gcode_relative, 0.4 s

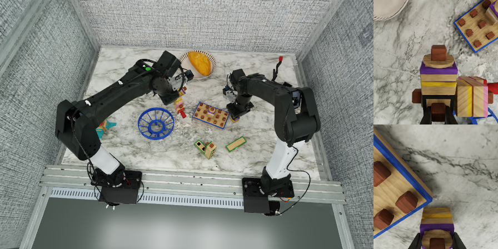R 315 -192 39, 2 -1 -100, 54 -84 2, 30. L 314 99 183, 40 -19 -90, -80 -56 -24, 13. Camera -173 11 865, 46 3 -89, 6 -100 0

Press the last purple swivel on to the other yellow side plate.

T1 G91 G1 X0.1 Y0.1 Z7.3 A0.0 B0.0 C0.0 S0.0
T2 G91 G1 X10.9 Y-12.8 Z-0.1 A-16.3 B9.5 C17.0 S0.0
